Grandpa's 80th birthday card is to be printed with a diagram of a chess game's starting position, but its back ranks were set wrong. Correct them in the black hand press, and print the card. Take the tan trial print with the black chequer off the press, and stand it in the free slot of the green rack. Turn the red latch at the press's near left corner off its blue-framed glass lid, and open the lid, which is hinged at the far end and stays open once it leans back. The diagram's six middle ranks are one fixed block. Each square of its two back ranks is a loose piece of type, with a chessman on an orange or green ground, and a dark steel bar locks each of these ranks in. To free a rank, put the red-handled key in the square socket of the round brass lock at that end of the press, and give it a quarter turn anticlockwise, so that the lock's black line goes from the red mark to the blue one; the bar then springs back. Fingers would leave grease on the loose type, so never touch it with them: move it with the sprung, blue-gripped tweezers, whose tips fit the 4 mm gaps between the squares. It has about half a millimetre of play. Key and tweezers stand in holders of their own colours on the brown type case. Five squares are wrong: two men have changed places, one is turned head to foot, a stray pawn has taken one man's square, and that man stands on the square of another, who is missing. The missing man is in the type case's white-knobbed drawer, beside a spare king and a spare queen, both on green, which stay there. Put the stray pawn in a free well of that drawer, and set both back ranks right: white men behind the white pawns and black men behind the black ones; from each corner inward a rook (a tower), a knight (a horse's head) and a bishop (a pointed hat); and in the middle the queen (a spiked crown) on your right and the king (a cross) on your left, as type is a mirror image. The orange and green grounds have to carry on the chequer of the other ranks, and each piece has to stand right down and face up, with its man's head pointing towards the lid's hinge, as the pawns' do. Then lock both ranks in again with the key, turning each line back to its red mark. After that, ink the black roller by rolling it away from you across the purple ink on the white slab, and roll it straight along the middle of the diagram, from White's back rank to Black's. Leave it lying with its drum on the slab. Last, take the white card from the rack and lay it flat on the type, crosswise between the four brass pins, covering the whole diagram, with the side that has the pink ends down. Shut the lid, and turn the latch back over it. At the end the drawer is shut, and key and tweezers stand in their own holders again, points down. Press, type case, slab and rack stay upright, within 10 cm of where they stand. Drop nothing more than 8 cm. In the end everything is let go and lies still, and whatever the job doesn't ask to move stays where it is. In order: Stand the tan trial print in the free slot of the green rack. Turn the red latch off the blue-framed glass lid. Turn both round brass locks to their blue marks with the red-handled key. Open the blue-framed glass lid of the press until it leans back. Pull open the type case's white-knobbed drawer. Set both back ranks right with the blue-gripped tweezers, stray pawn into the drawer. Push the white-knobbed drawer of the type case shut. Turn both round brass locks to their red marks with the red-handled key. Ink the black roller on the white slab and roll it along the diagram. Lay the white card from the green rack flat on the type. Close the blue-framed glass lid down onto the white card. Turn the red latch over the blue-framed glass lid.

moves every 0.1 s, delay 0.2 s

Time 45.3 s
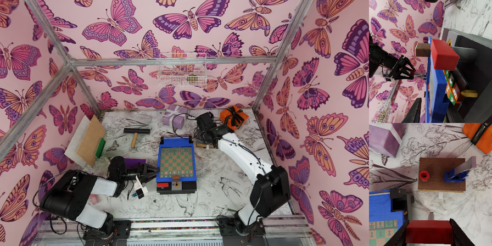C551 R528677367500585553600503495048 L472690327599506511496599486030

R518499479497491497490 L501456523478490497500
R510499485498493497490 L500456526476489497500
R502499490499495498490 L499460530473488498500
R501500491499496499490 L498463532472486498500
R501500491499497500490 L497461537474485497500
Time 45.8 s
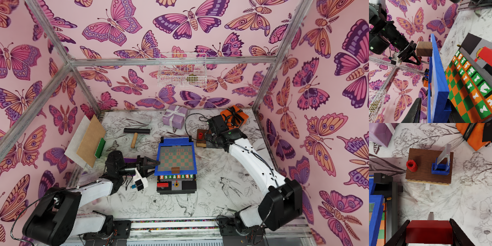C551 R538675361499586551600500502048 L473678330599505515501593464030

R501500491 L497459539476484497500
R501500491 L497466535483486497500
R501499492 L496465537484487497500
R501499495 L495464540484487496500
R500500497 L494467538488488496500
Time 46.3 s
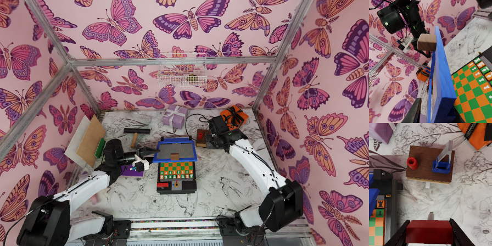C551 R538676360498587550600500505048 L474665339597509522508576436030

L494468542487489495500
L493469545485490495500
L493471543487491496500
L492472546487491495500
L491475548485491495500
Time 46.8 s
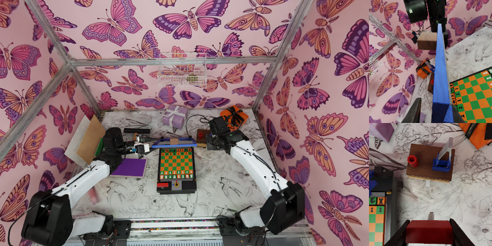C551 R538676359498587550600500506048 L474655349596509525514562423030

L491478546487492495500
L491481549486492495506
L491485550484492495506
L491487547485493495500
L491492549484493495500
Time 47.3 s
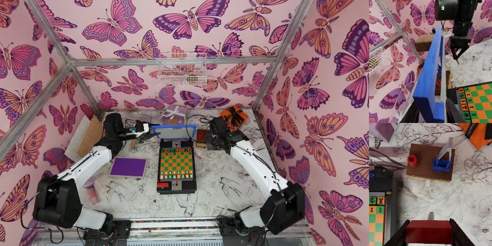C551 R538676359498587550600500506048 L474648361596508527520548414033

L491495551483493495500
L491497547485493496500
L491501548483493496500
L491504549482493495500
L491505546484494496500
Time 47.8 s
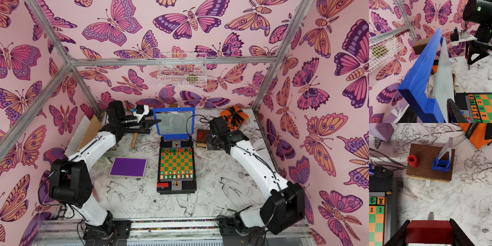C551 R538676359498587550600500506048 L473645379596508528525527407036

L491509546484494495506
L491511543484494495506
L491509537486495496500
L492509533488495496500
L492507528490496497500
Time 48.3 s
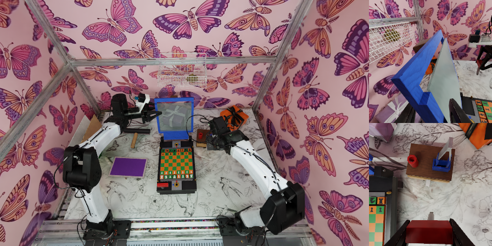C551 R538676359498587550600500506048 L472649394595509530530507405042

L493506526492496497500
L493504522494497498500
L493504519495497498500
L493503517496497498500
L494502516497497498500
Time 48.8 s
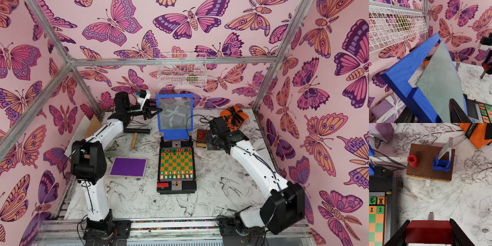C551 R538676359498587550600500506048 L471652401594510531532493405042

L494501516498497498500
L494501517498498498500
L494501517
L494499514
L494496510
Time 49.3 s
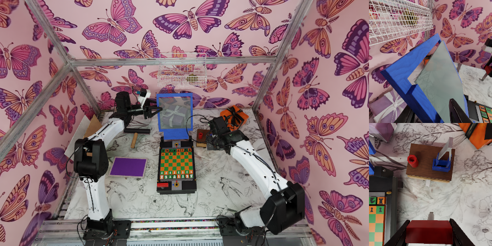C551 R538676359498587550600500506048 L471655404594510532533487407042

L495494507
L495494507503499499500
L495494507503498500500
L495494507503499500500
L496495506503499500500
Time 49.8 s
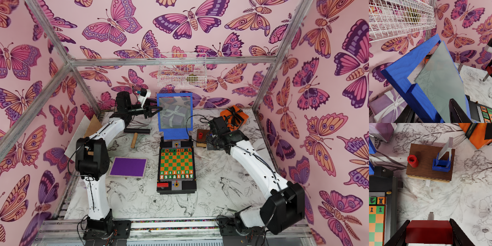C551 R538676359498587550600500506048 L470656406594510532533484407042

L497496504
L499498501
hold
hold
R491500490500501498490 L486500499
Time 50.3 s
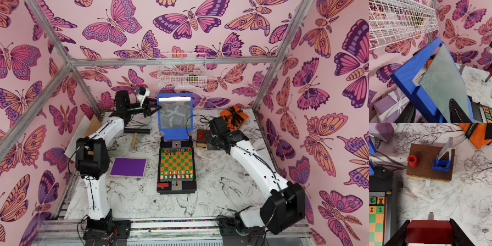C551 R538676359498587550600500506048 L469655407594510533534485407042

R482500479500501497490 L471501498500500500500
R473500470499502497490 L463506501498496501508
R473498466499503498490 L463512503496492503508
R479498470500505498490 L472515501494490503500
R480498471500506498490 L484519499492488504508
R479498470500506498490 L488517501491485505508
